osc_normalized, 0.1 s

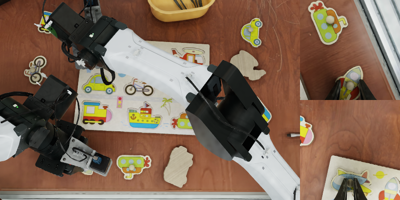R 373 112 23, 42 8 -90, 17 -99 -1, 11. L 121 141 18, -17 -39 -91, -92 39 1, 30. Camera -2 5 850, 30 -1 -96, 0 -100 1

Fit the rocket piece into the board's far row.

[0.000, 0.001, 0.002, 0.000, 0.000, 0.000, 0.36, 0.000, 0.000, 0.000, 0.000, 0.000, 0.000, 1.00]
